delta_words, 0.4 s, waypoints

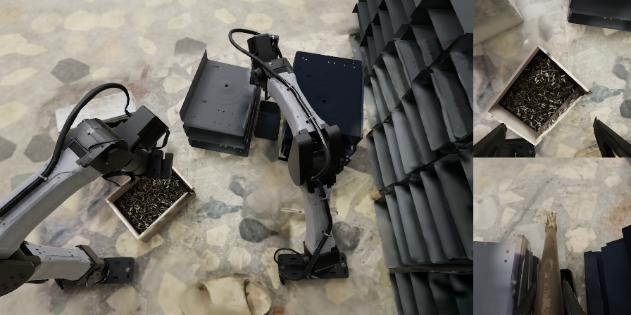R 113 714 609, 19 75 63, 97 -6 -21, 24. L -215 651 258, 1 97 24, 100 1 -7, 90. Camera 875, 1 91 40, 100 -1 0

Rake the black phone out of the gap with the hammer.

R left 1 up 2 near 21 tipnear 3 ccw 1 tipright 1 close 24 L right 0 tipaway 0 open 1
